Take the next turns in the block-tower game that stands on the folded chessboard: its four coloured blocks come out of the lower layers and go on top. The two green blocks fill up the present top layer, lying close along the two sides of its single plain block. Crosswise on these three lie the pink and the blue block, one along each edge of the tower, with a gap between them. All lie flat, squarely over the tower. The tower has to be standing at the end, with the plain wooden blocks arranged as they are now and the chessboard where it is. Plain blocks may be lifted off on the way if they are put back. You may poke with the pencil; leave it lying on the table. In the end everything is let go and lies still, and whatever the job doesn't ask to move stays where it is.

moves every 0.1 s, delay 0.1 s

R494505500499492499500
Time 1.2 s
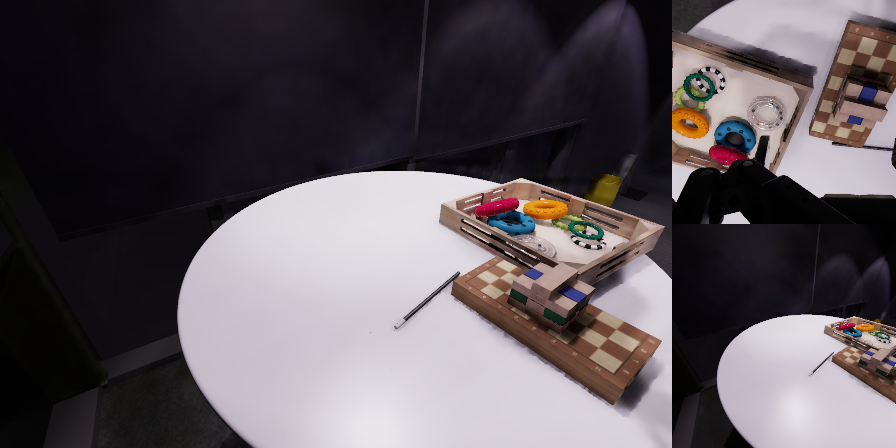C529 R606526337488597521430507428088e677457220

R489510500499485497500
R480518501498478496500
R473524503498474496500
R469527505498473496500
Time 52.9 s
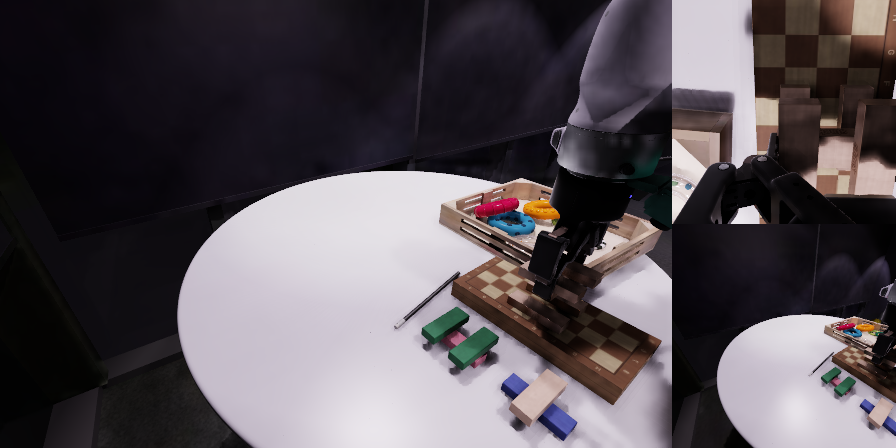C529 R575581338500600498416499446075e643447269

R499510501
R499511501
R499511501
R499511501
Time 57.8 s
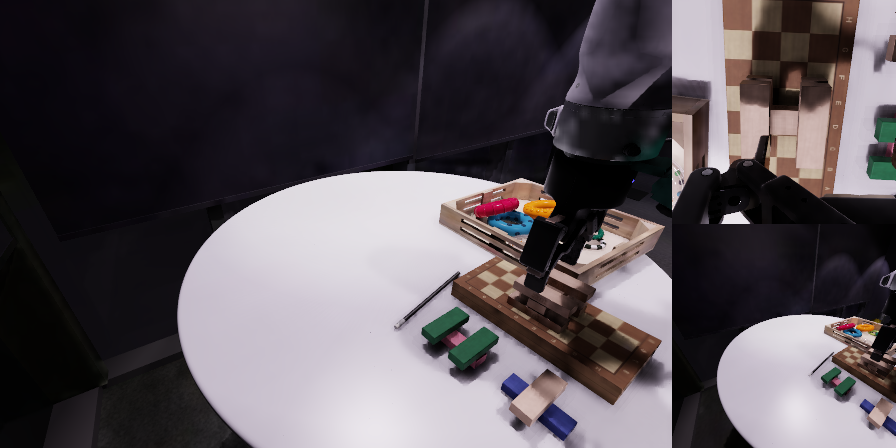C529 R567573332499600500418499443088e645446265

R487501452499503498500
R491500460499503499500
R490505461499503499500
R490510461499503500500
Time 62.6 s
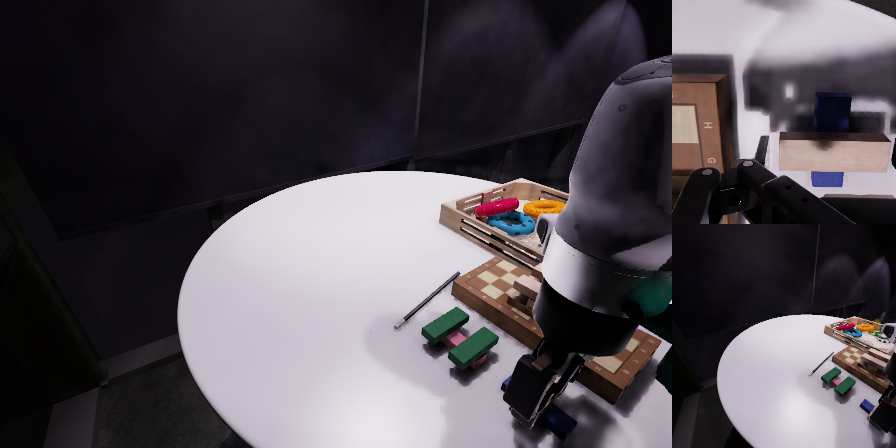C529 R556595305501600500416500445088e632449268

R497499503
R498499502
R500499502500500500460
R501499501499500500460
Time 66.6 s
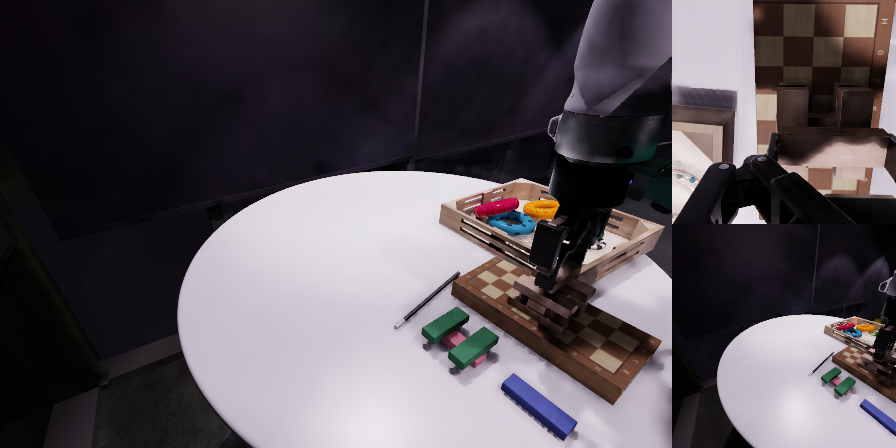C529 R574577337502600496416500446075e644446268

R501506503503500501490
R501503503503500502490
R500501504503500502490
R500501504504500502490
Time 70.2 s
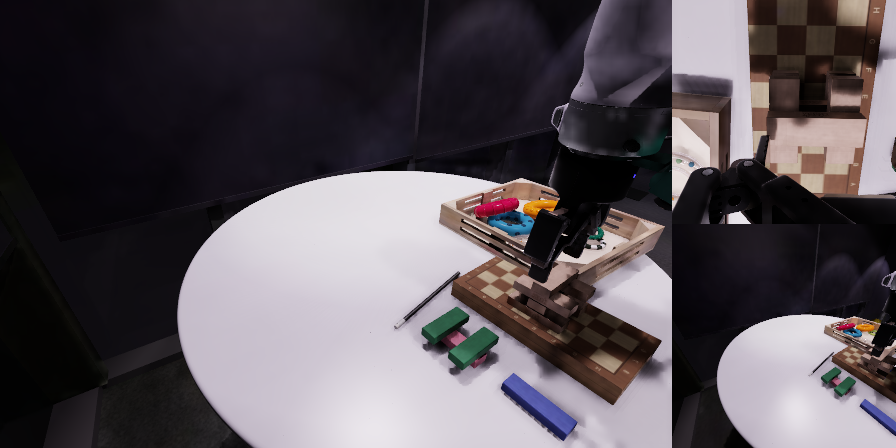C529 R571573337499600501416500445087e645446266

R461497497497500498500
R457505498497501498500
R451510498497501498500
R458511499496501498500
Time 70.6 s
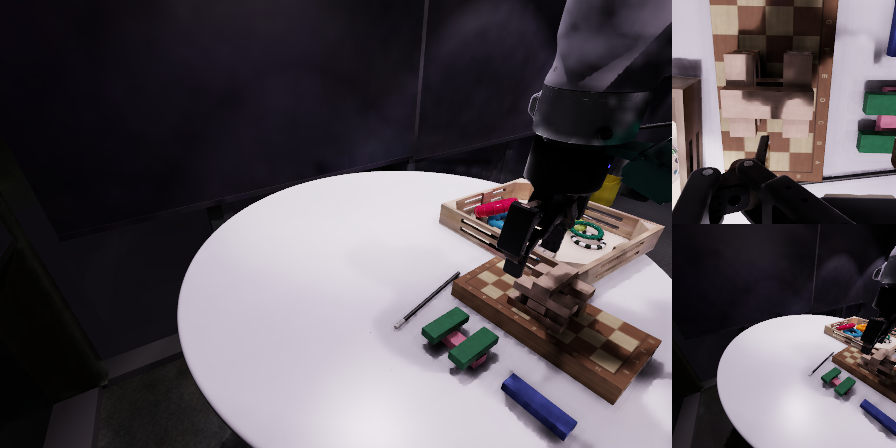C529 R561570335499600502417500445087e642446267

R457517498496501498500
R457522499496501498500
R453527498496501498500
R460524498497501499500
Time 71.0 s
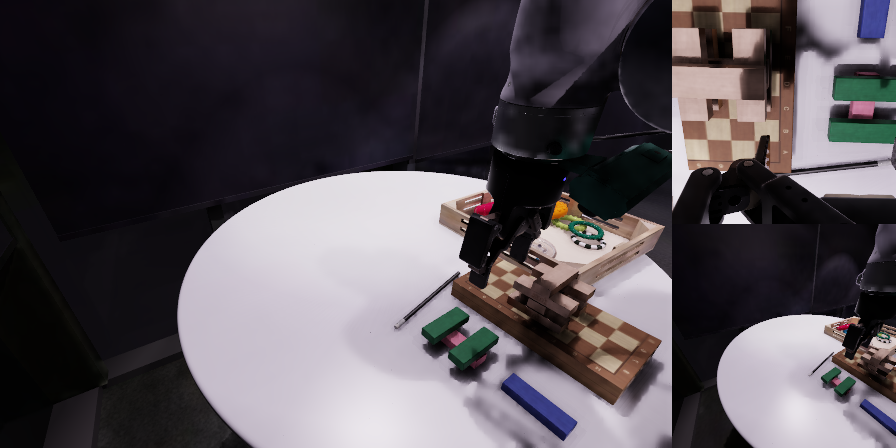C529 R550573334500600502417501445087e635448271

R466529500497501499500
R472531502497501500500
R475532503
R478531503
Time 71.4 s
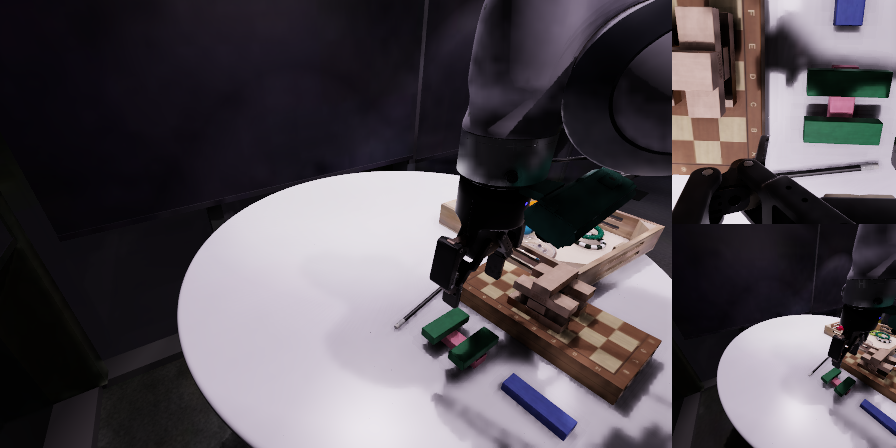C529 R543579333501600501417501444087e627452275

R479528502
R481524502
R482520501
R485515502
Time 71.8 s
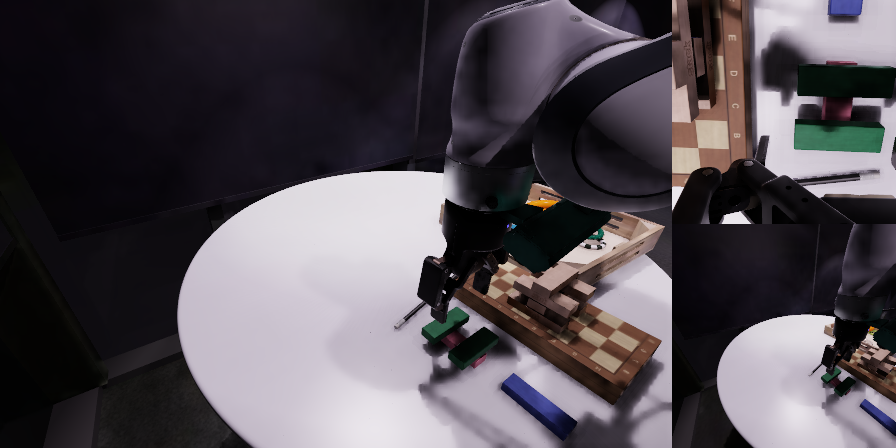C529 R540586333501600500417501444087e623454278

R487514502
R489514502
R489516502
R490517501
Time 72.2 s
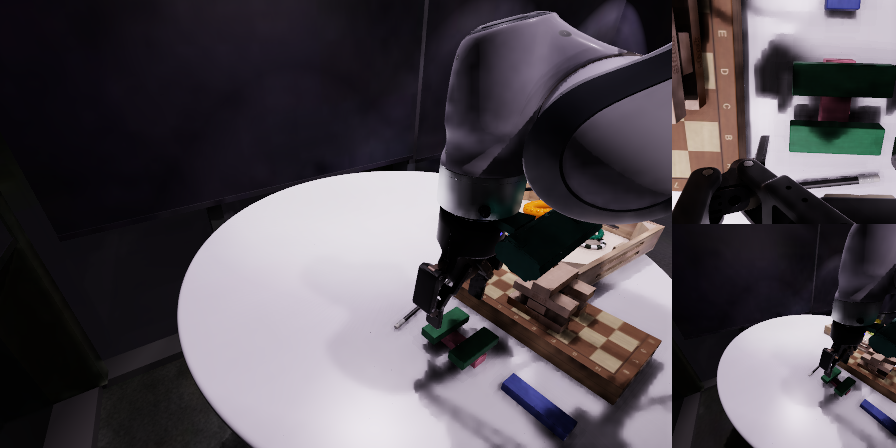C529 R539588333501600500417501444087e621455279

R490515501
R490512501
R490509502
R490508502
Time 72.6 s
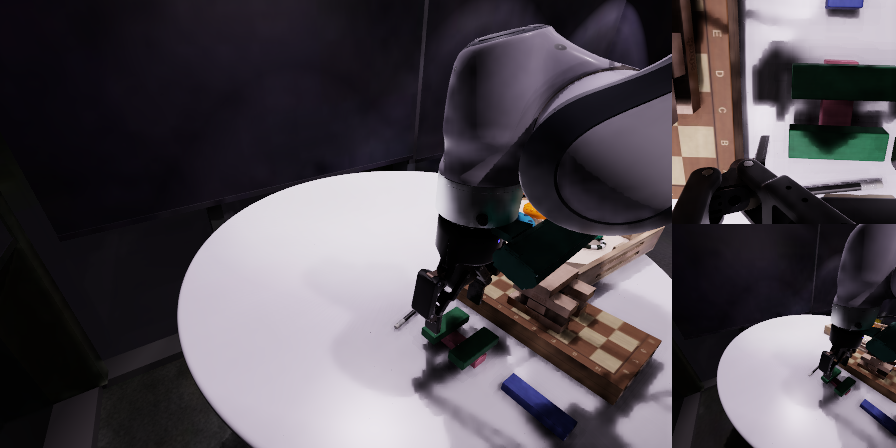C529 R539590333501600500417501444087e620456280

R492507501
R494505501
R497503501
hold
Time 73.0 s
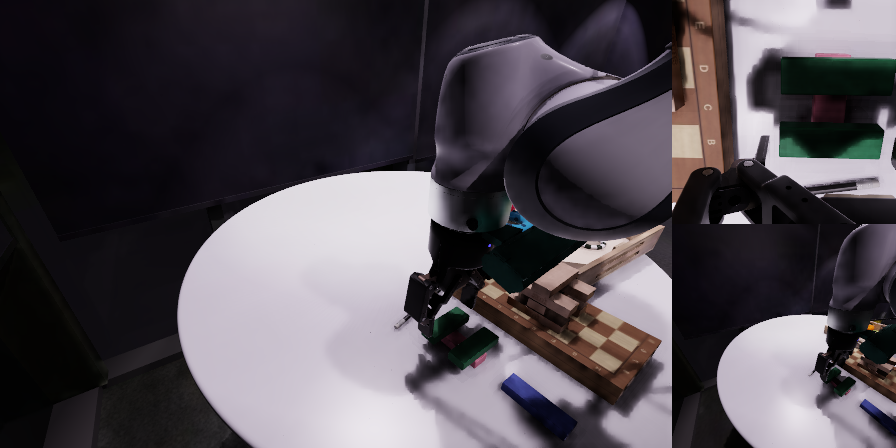C529 R536592333500600499416500445087e618457281

hold
R502498500
R502498500
R503499500
R503499500
R503499500
R502499500
R502499499
R502499499
R502499499
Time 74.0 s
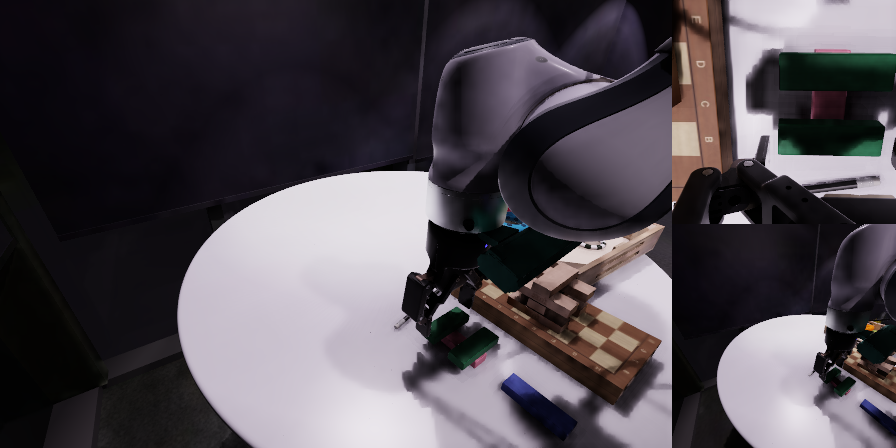C529 R536592334500600499416500445087e617458281

R502503499
R502507499500501499500
R501508499
R501508499
R500507499
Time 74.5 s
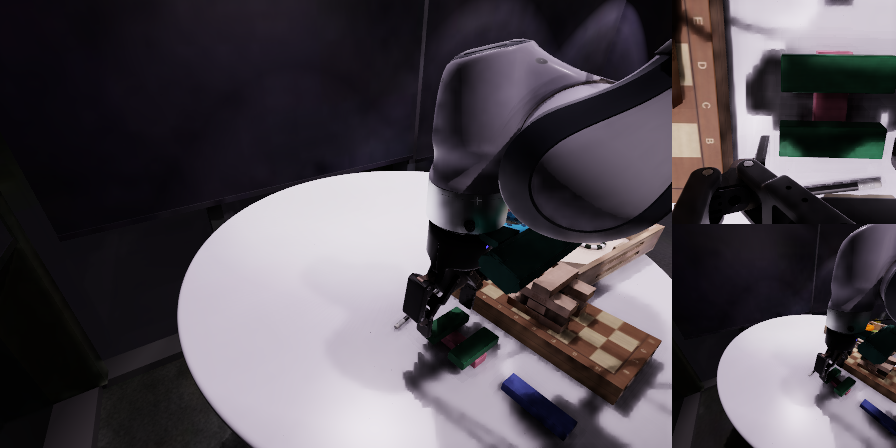C529 R536593334501600499416500445087e617458281

R500507500
R500506500
R500506500
R499505500
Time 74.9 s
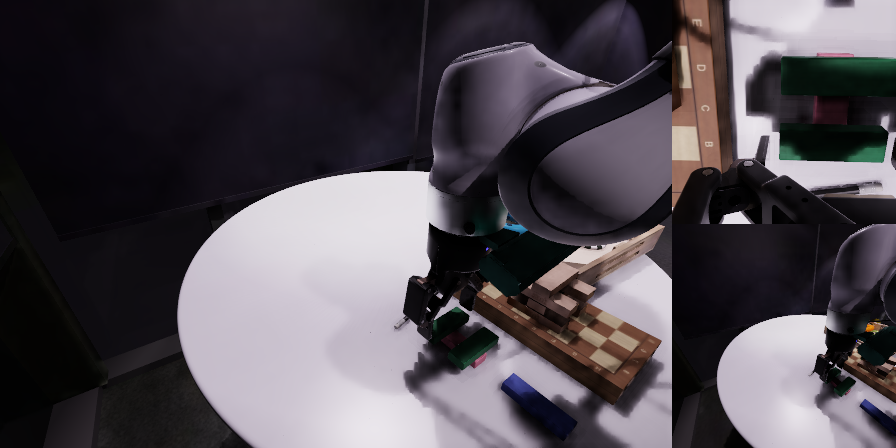C529 R537593333501600499416500445087e617458281

R499503501
hold
hold
hold
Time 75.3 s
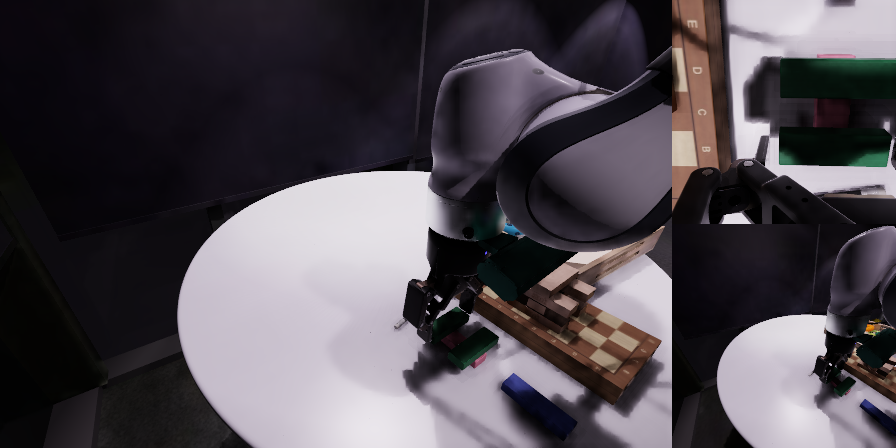C529 R537595333501600499416500446087e616459282

hold
R500499501501500500461
R500499501501500500461
R500499500501500500465
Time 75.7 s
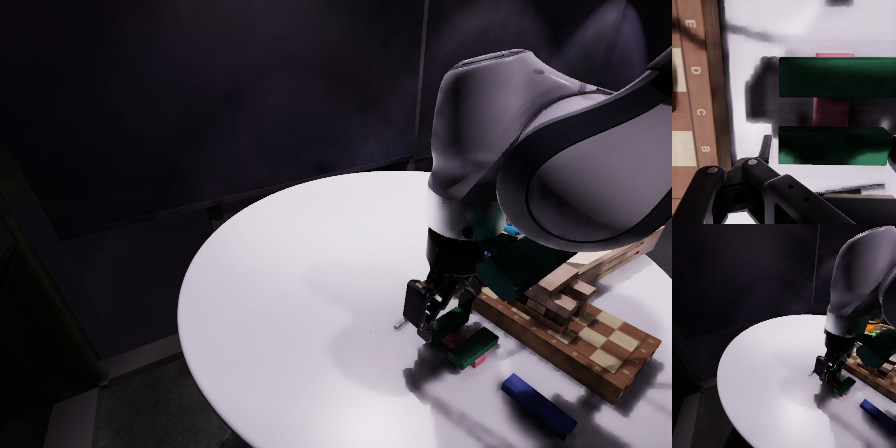C529 R536595333501600499416500446079e616459282

R501500500500499500474
R501500500500499500474
R501500500500499500474
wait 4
R501490500
R502480499
R508458502
R515438504
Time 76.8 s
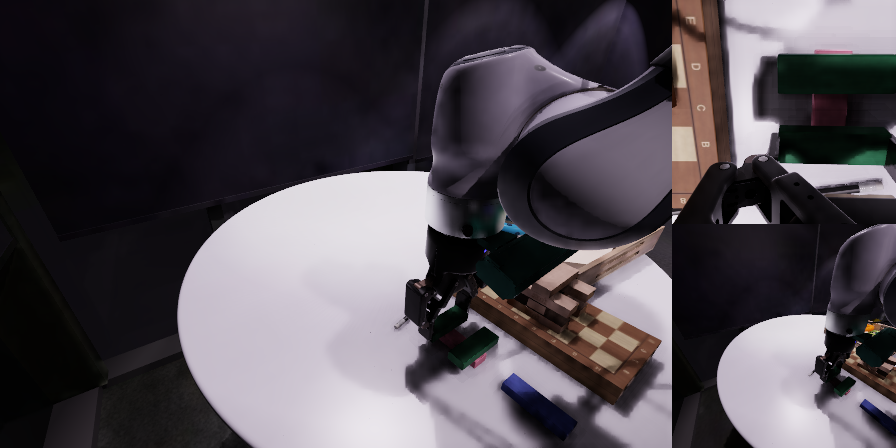C529 R536593334500600500416500446074e617458281

R533430509
R548430514
R556448515
R559466513
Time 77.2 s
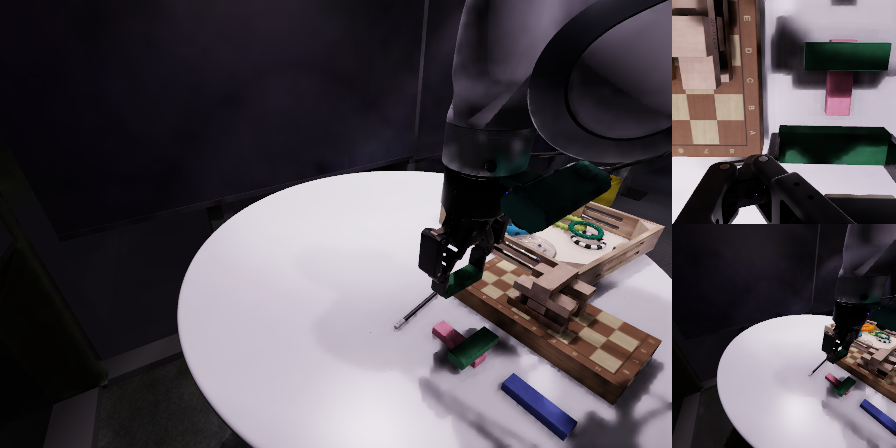C529 R542575339500600501416500446074e627452276

R557480509
R543489503
R541497503
R540501504
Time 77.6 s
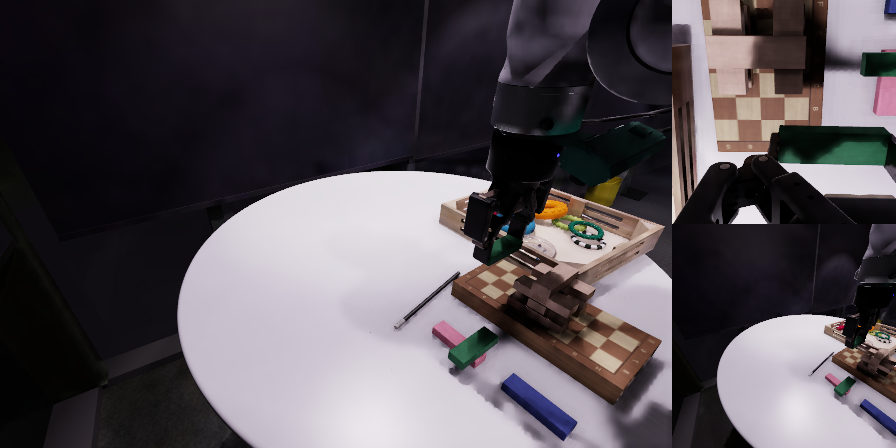C529 R556569344500600501416500446074e636448273

R540503505
R536503507
R526500505
R515504502
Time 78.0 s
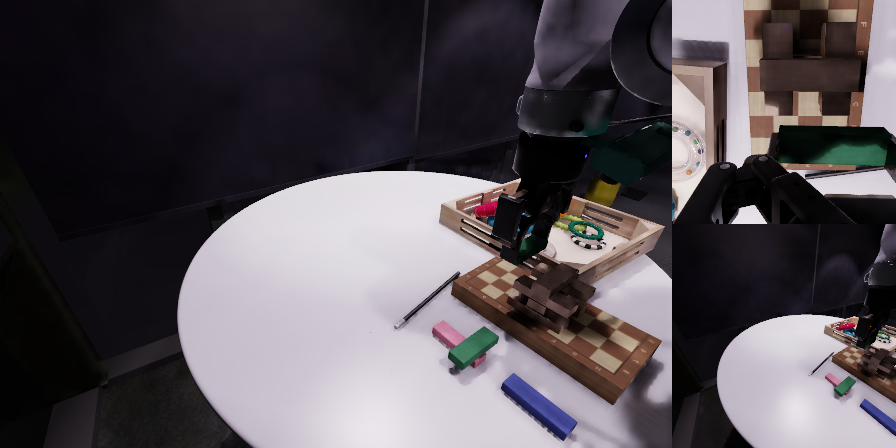C529 R566571346502600499416501447074e639448272

R507507499
R503510498
R502510499
R501508501
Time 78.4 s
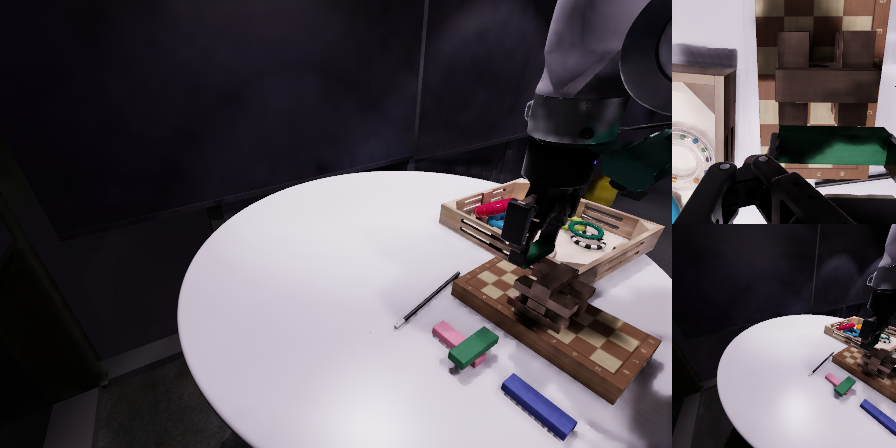C529 R569574346501600499416500446074e640447272

R500508502
R500509502
R500510502
R500511502
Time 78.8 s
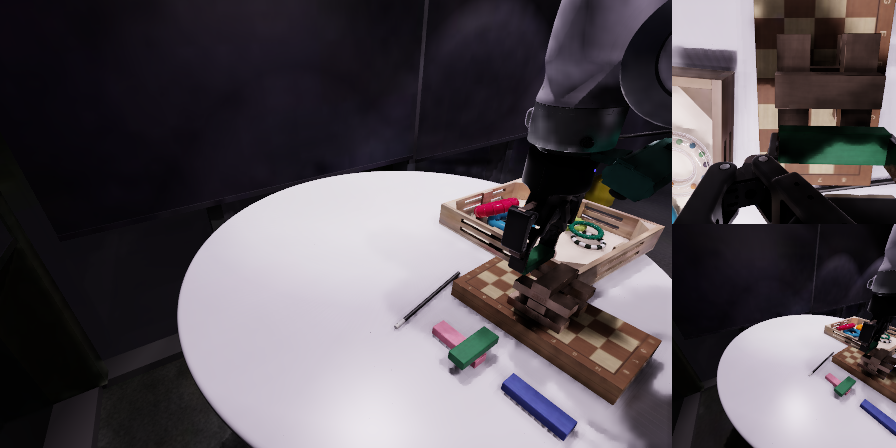C529 R569576346501600499416500446074e639448272

R500508502
R500505503
R500502503
R500501503
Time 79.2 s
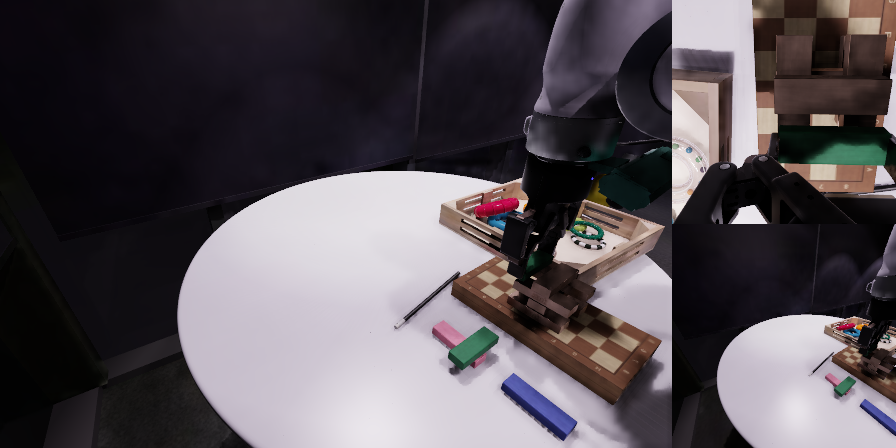C529 R569578346501600499416501446074e638448273

R500500503
R500500503
R500501502
hold
hold
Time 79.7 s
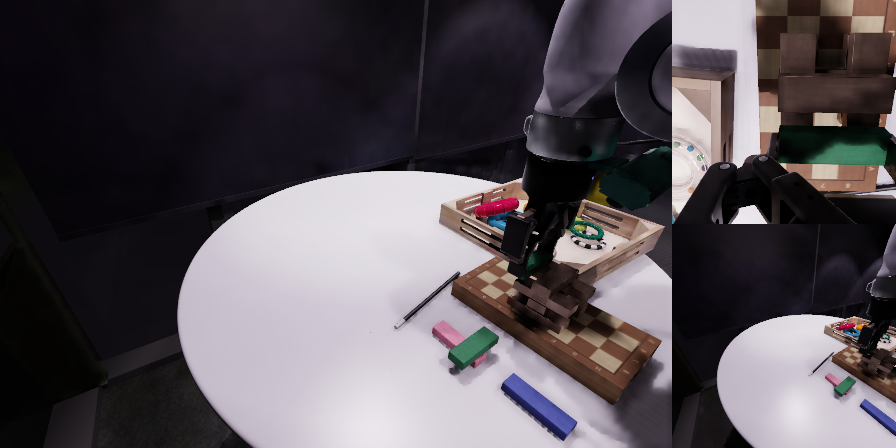C529 R570578346501600499416501446074e638448273

R498500500
R497500499
R497499499
R498499500
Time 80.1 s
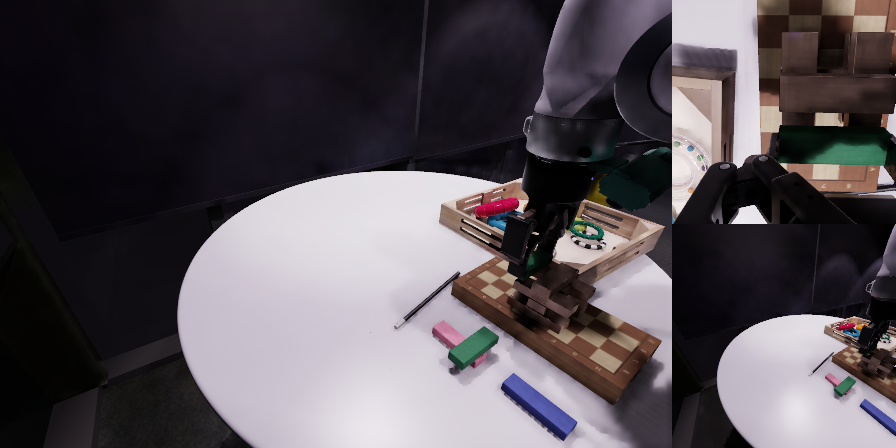C529 R570578346501600499416500445074e638448274

hold
hold
hold
hold
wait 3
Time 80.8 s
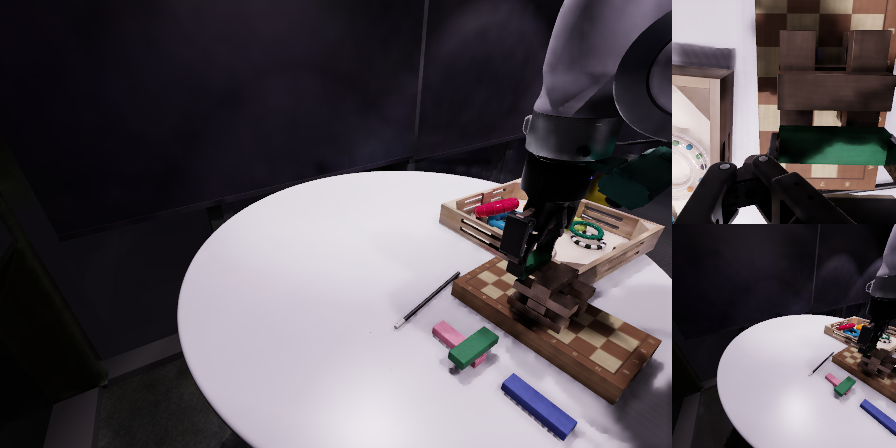C529 R569578346501600499416500446074e638448274

hold
R501501498500499500490
R502501497
R502501496
R503502495
R504502494
R505502493
R506502493
R506502493
R506501493
R505501493
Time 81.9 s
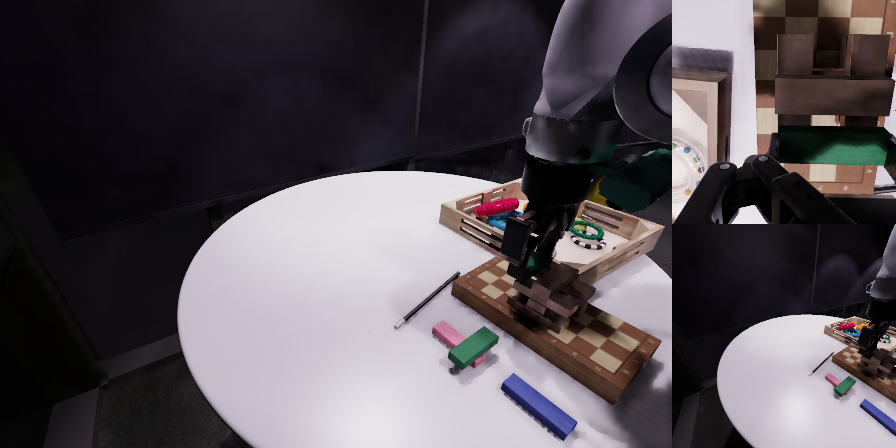C529 R569579346501600499416500445074e638448274

R505500493
R505500493
R505500494
R505499495
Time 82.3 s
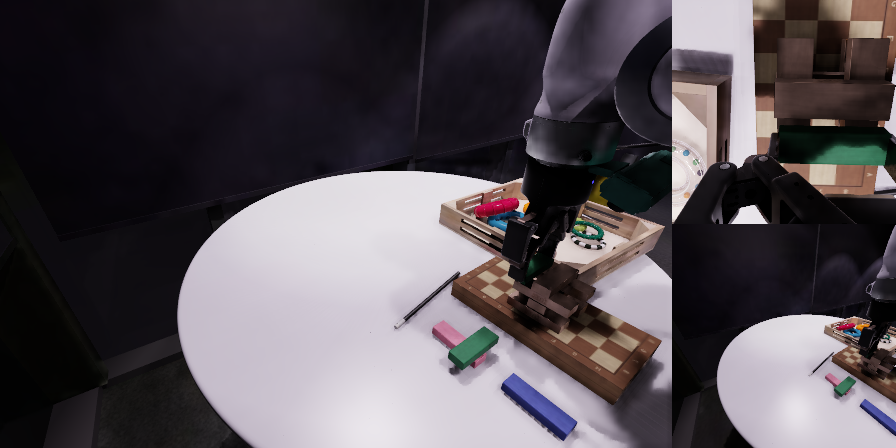C529 R570579345501600498416500445074e638448273

R504499495
R504499495
R504498495
R504498496
R503498497
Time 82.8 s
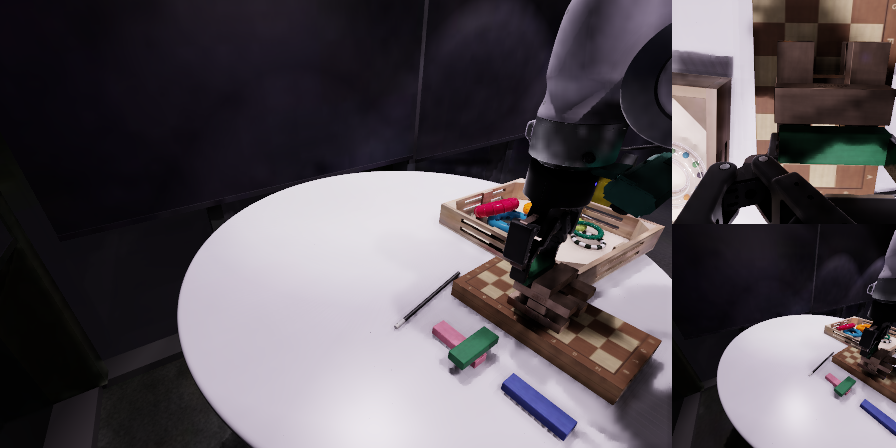C529 R570579344501600499416500445074e638448273

R502499498
hold
hold
hold
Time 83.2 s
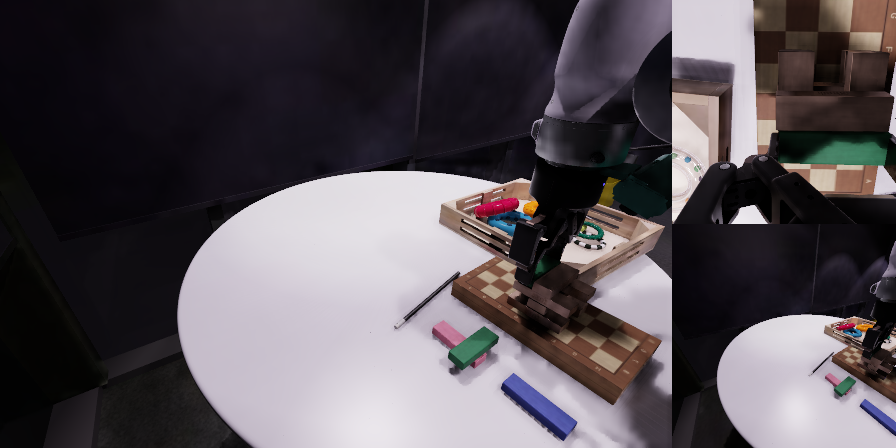C529 R571579343500600499416500445074e640448272

hold
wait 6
R499500502500499499514
R499500502500499499514
R499500501500499499514
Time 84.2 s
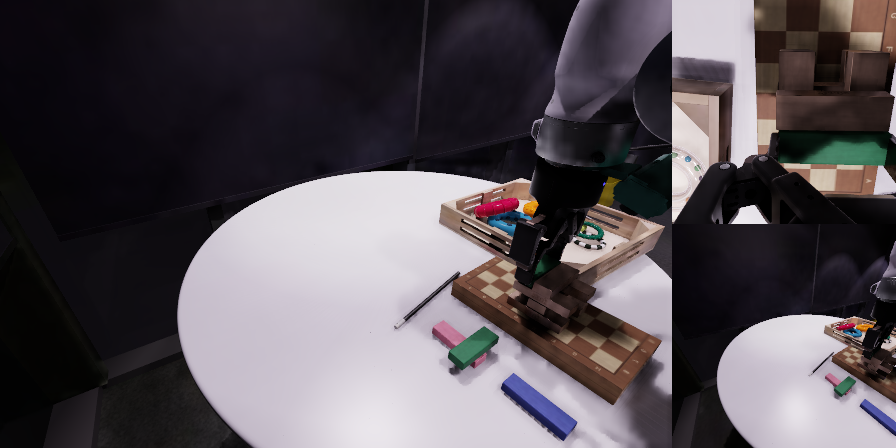C529 R571579343500600499417500445078e640448272

R499500501500500500506
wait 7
R500491500
R500481500
R490474491
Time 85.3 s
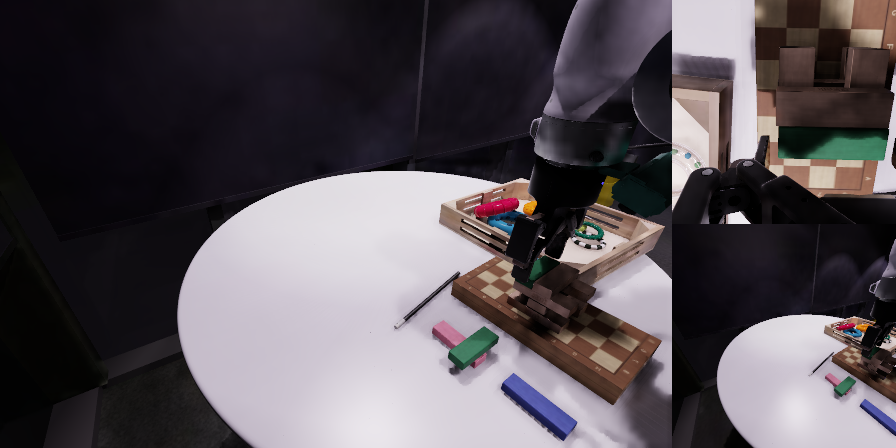C529 R570578344500600500417500445088e640447272

R481470481
R474469472
R469478466
R467487463
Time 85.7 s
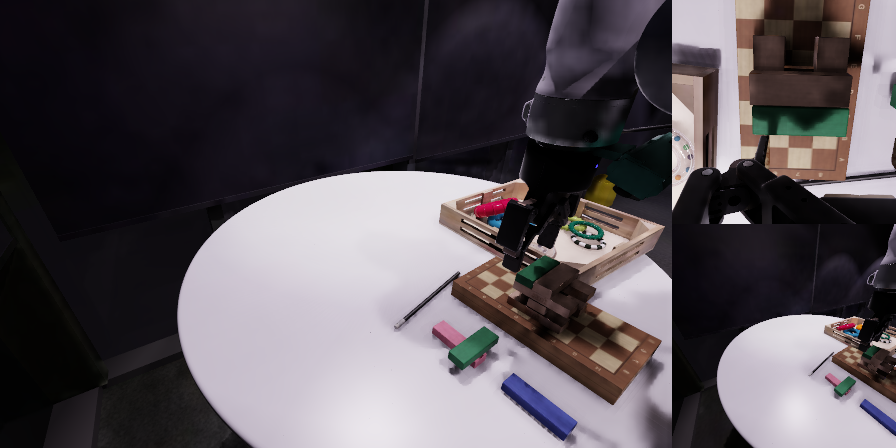C529 R564572341500600500417500444088e640447270

R467495463
R478499473498502498500
R478508476498502498500
R477517478498503498500
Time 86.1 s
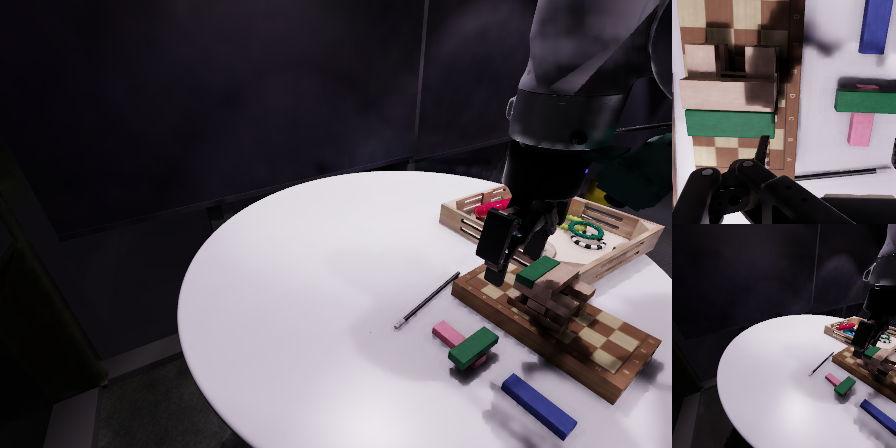C529 R554570332500600501418500443088e639447268

R473524475498503499500
R478520481
R481525486
R485527491
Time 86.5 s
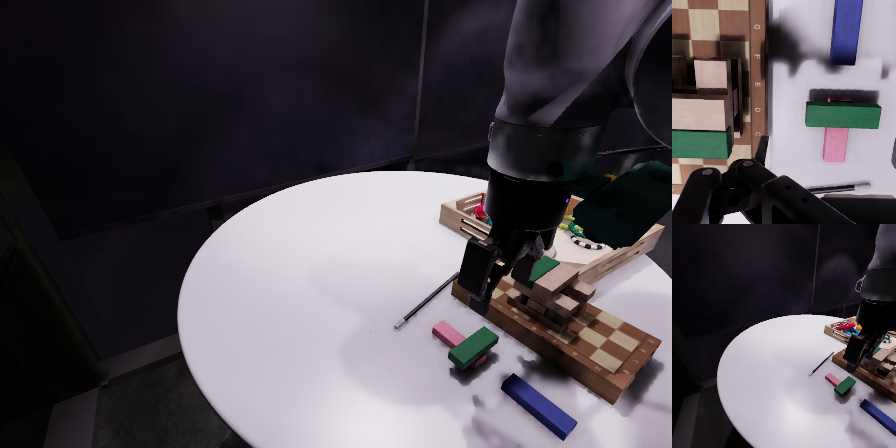C529 R548576325501600499417501444088e634449270

R487529493
R488528493
R490524493
R492516495
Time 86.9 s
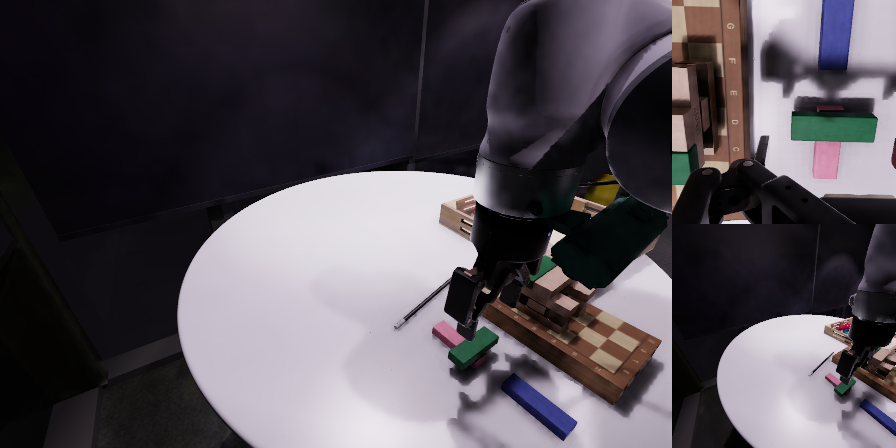C529 R545584323501600499417500444088e629451273

R494512496
R495509498
R496509498
R497508499
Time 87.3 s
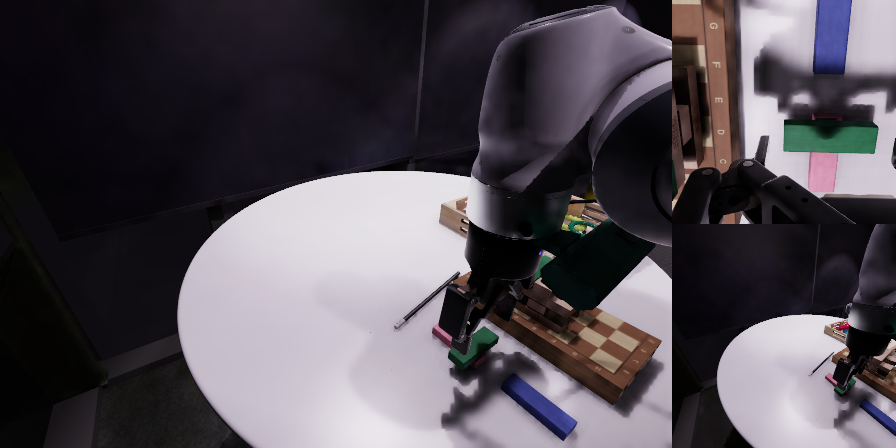C529 R544588323501600498417500444088e626452275

R497509499
R497509499
R498509499
R498506499
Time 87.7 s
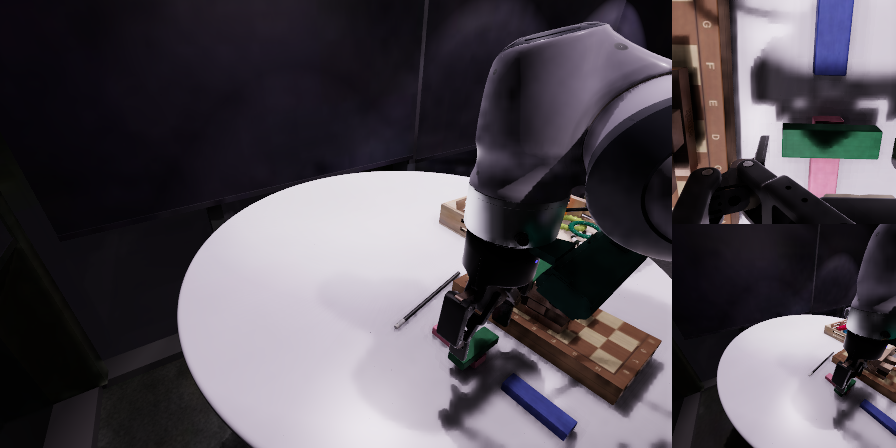C529 R544591323501600498417500444088e624453276

R498503499
R498501499
R498500499
hold
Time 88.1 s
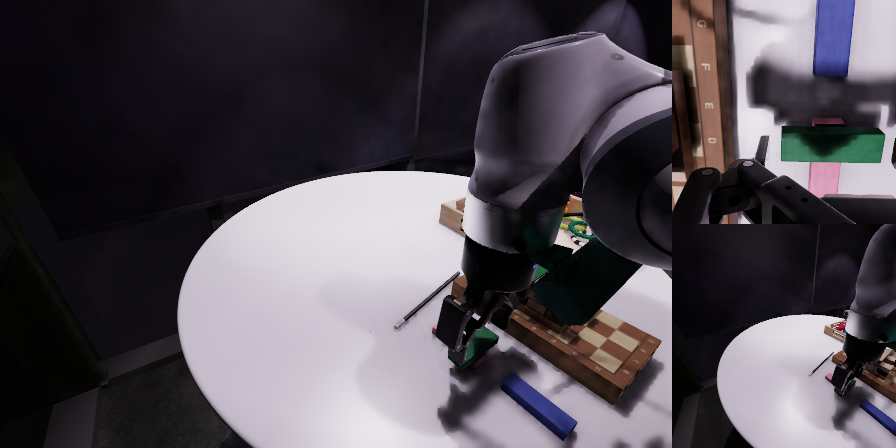C529 R544592323501600498417500445088e623453276

hold
hold
hold
R502501500
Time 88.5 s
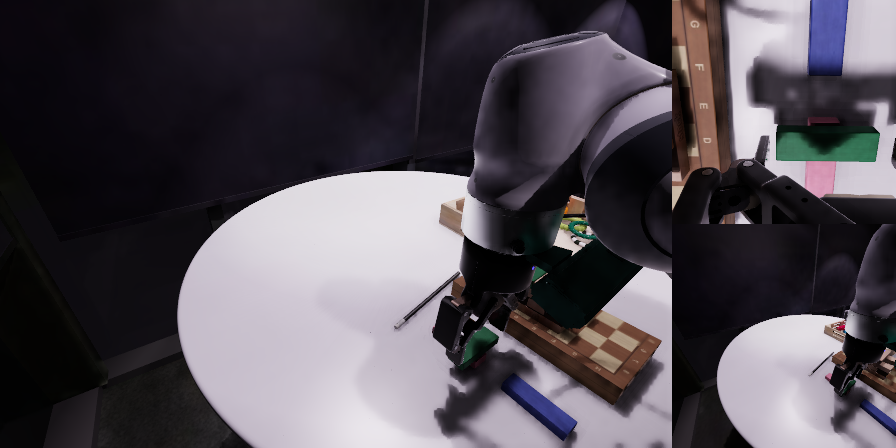C529 R543592322501600499416500445088e623453276

R502500500
R502500500
hold
hold
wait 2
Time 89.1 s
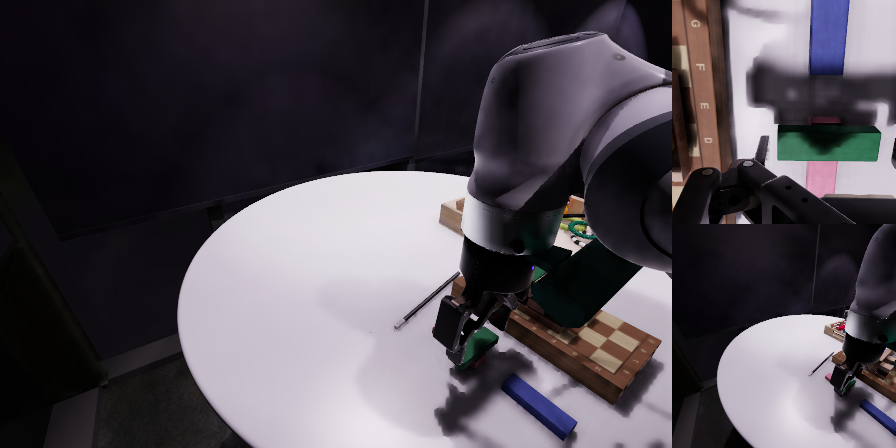C529 R543592322501600499416500445088e623453276

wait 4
R501503500
R501507500
R501508500
R500508500
R500506501
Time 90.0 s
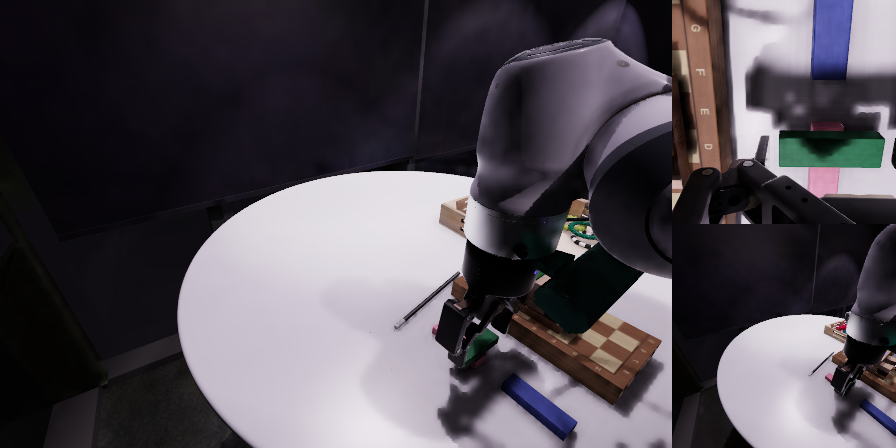C529 R544593322500600499416500445088e623453276

R499504501
R499503501
R499502501
R499502501
R499502501
R499502501
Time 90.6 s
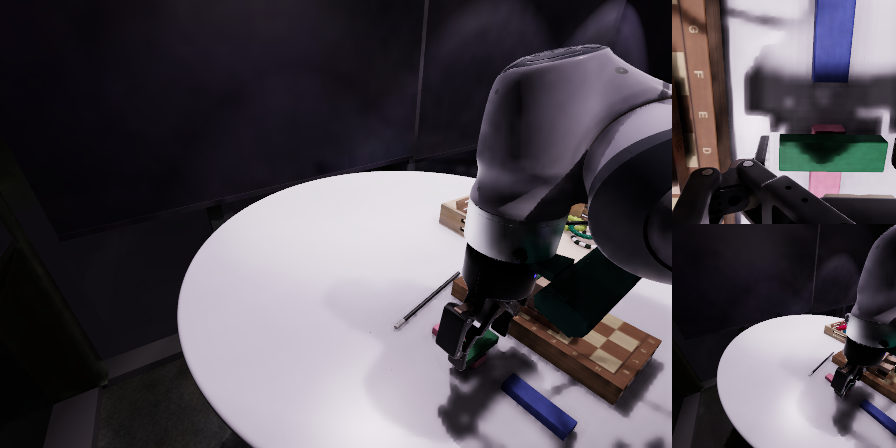C529 R544594322500600499416500445088e623454277

R499501501
hold
R499500502
R499499502500500500461
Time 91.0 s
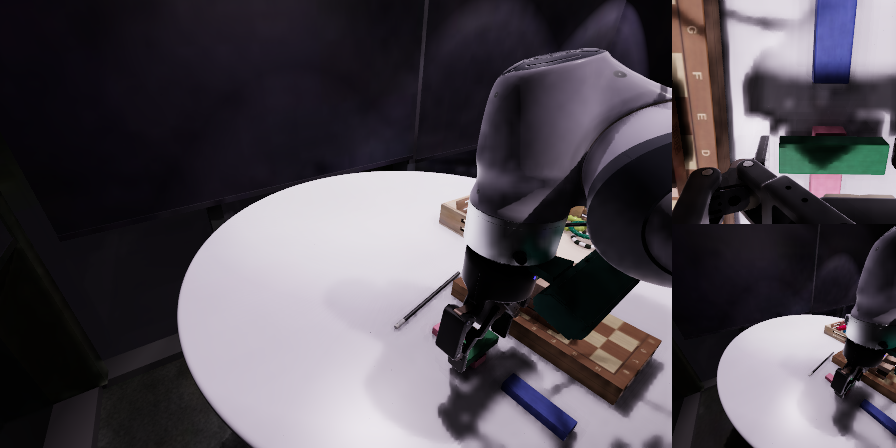C529 R544595322500600499416500445088e623454277

R499499502500500500461
R499499501500500500464
R499500501500500500474
R499500500500500499474
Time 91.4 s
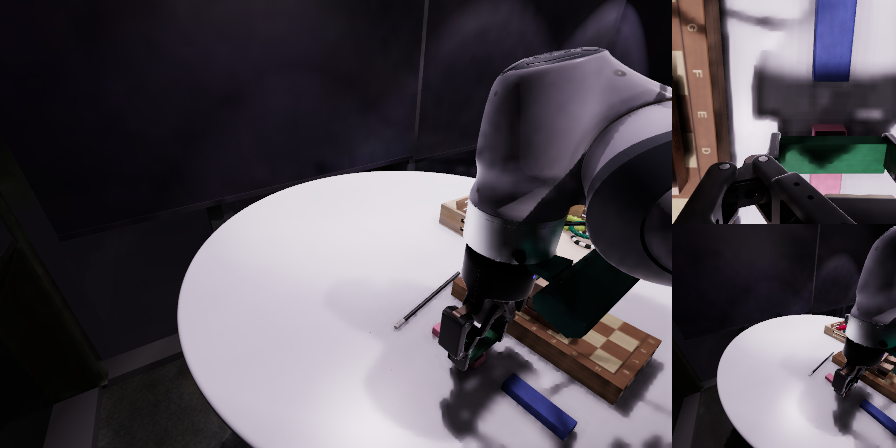C529 R544594322500600499416500445074e623454277

R499500500500500499474
hold
hold
hold
hold
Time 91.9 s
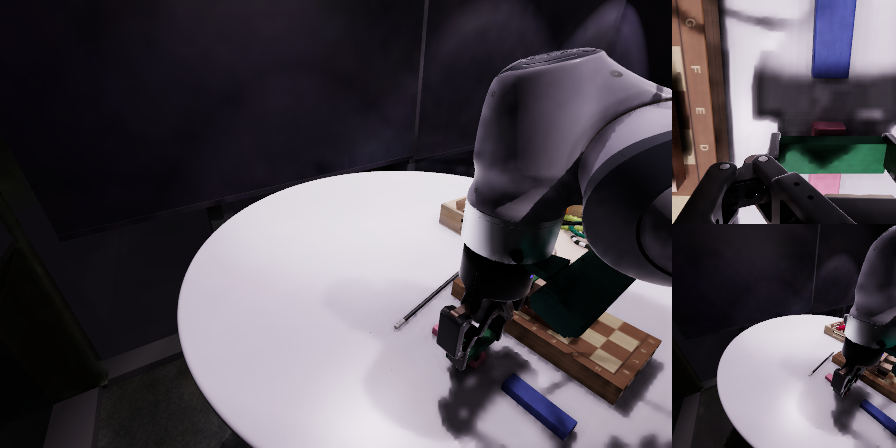C529 R543594322500600499416500445074e622454277

R502490498
R503480498
R507461499
R512443500
R525435502
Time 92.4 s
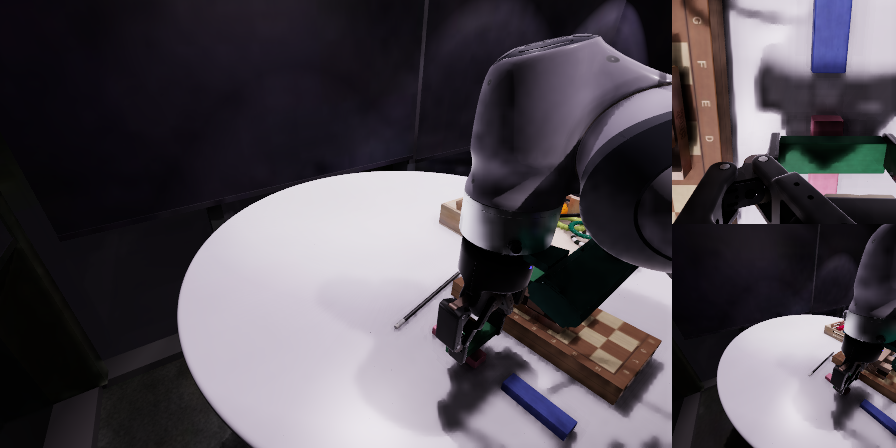C529 R543590323501600499416501445074e624453276

R537433503
R548447504
R555461502
R553475499499498502490
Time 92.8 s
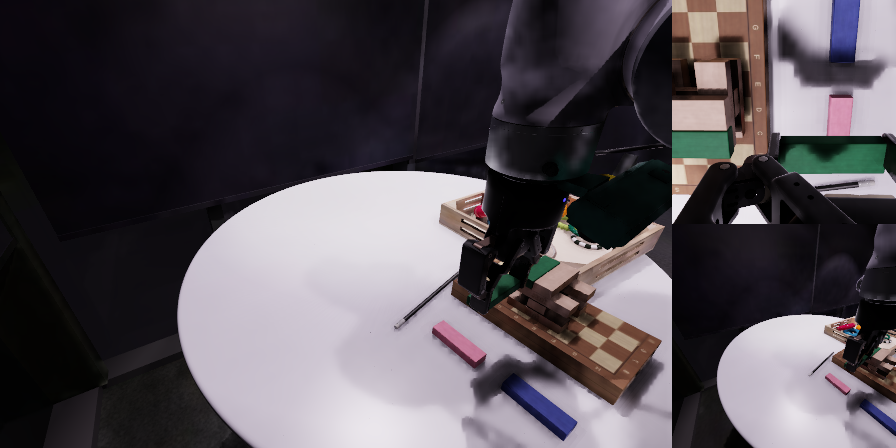C529 R550573327502600501415502447074e635448269

R554486497498498502490
R554493497498498502490
R552496497498498502490
R548503497498498502490
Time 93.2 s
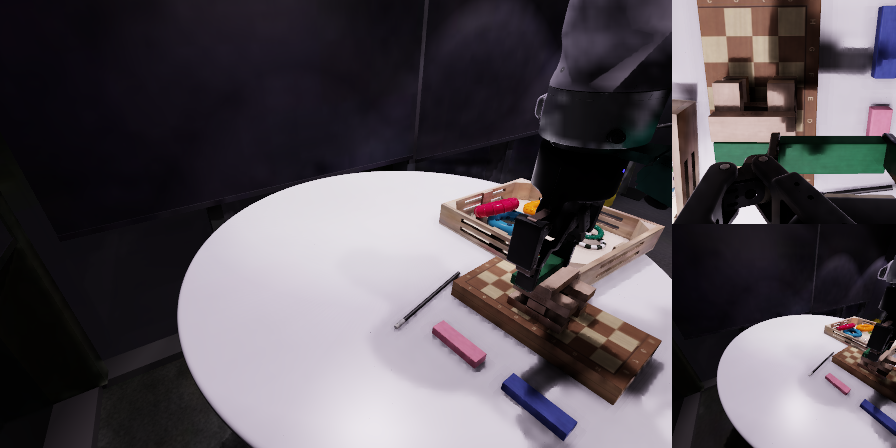C529 R564569329503600500415502447074e645446264

R542508497499498502490
R535511496499497502490
R528511497500497503490
R522509499501497503490
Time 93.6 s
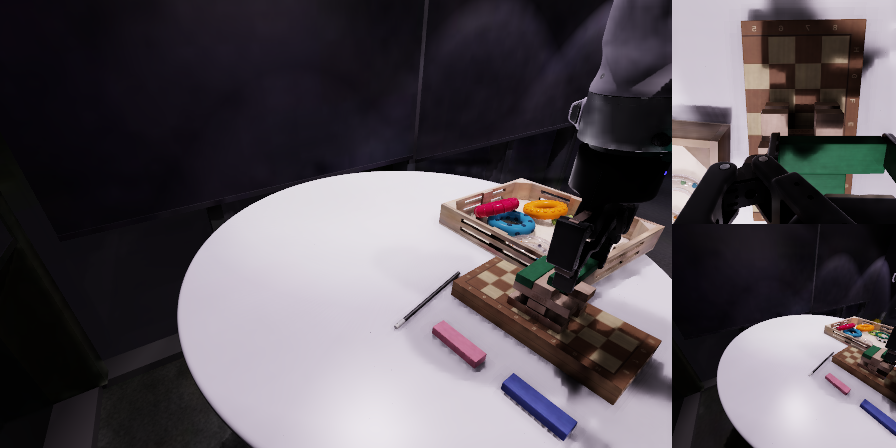C529 R575571330504600498415502447074e650445262

R515509499502497504490
R510509498502498504490
R506509498502498503490
R505508498501498503490
